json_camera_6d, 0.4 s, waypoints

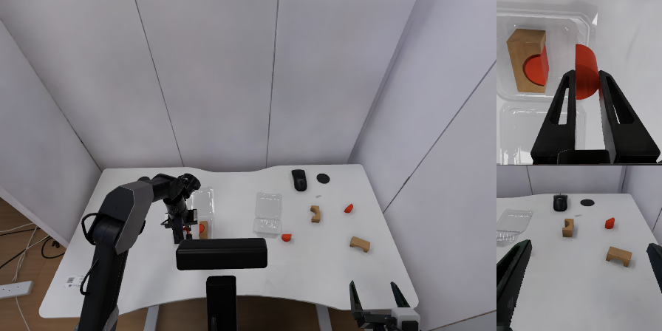R 300 292 605, 2 -70 72, 100 2 0, 92. L -220 223 890, 1 66 75, -99 12 -10, 17. Camera 891, 0 -66 -75
{"right": {"position": [0.300, 0.292, 0.605], "rotation": [0.015, -0.718, -0.696, 1.000, 0.022, -0.001], "gripper": 0.092}, "left": {"position": [-0.220, 0.223, 0.890], "rotation": [0.158, 0.738, -0.656, -0.987, 0.123, -0.099], "gripper": 0.017}}

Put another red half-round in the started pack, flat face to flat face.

{"right": {"position": [0.300, 0.292, 0.605], "rotation": [0.015, -0.718, -0.696, 1.000, 0.022, -0.001], "gripper": 0.092}, "left": {"position": [-0.206, 0.211, 0.898], "rotation": [0.157, 0.742, -0.651, -0.988, 0.119, -0.103], "gripper": 0.010}}
